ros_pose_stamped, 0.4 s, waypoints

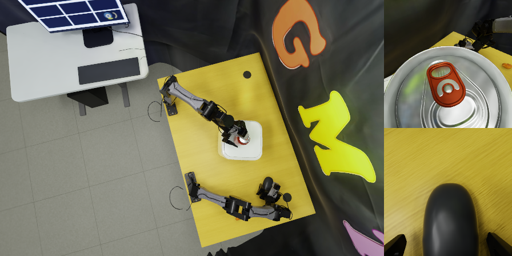R 482 -443 3, 35 53 -77, 82 -58 -2, 92. L 324 -84 323, 56 -71 -42, -78 -62 1, 92. Camera 59 -96 1330, 3 13 -99, 96 -27 0
right_pose: {position: {x: 0.4816, y: -0.4429, z: 0.0029}, orientation: {x: -0.837, y: -0.429, z: -0.296, w: 0.165}}
right_gripper: {position: 0.0920}
left_pose: {position: {x: 0.3244, y: -0.0840, z: 0.3227}, orientation: {x: 0.760, y: -0.364, z: 0.484, w: 0.235}}
left_gripper: {position: 0.0920}

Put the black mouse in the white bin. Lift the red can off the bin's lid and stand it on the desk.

right_pose: {position: {x: 0.4897, y: -0.4361, z: -0.0176}, orientation: {x: -0.837, y: -0.430, z: -0.298, w: 0.161}}
left_pose: {position: {x: 0.3325, y: -0.0941, z: 0.3404}, orientation: {x: 0.747, y: -0.353, z: 0.508, w: 0.244}}
